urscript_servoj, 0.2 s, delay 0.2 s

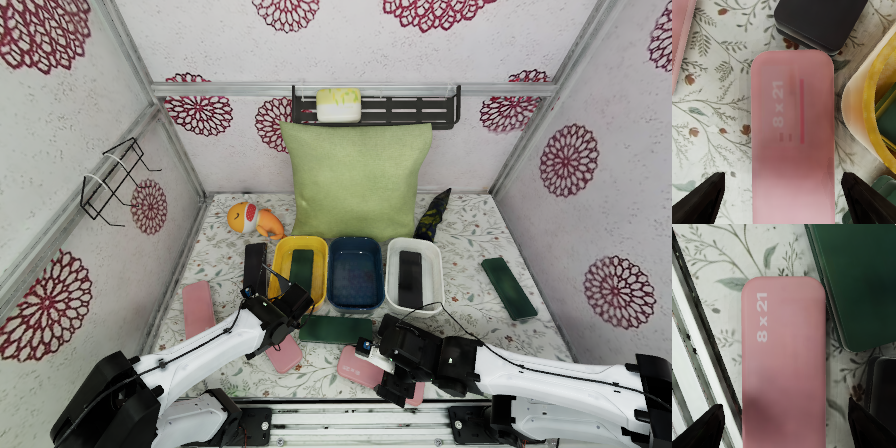R joints 66 71 37 -32 -2 -2, 104 -56 58, 15 38 -91, 94 -35 1, 85. L joints -38 74 40 -50 -24 -74, 201 234 53, 30 28 -91, 60 -80 -4, 86. Camera -57 58 793, 64 0 -77, -1 -100 0
servoj([1.1544, 1.2338, 0.6418, -0.5628, -0.0335, -0.0380]) # right
rq_move(3) # right
servoj([-0.6640, 1.2886, 0.7014, -0.8801, -0.4152, -1.2945]) # left
rq_move(1) # left

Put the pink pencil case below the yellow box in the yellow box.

servoj([1.1627, 1.2279, 0.6298, -0.5516, -0.0327, -0.0200]) # right
rq_move(1) # right
servoj([-0.6703, 1.2836, 0.7056, -0.8618, -0.4214, -1.3154]) # left
rq_move(0) # left
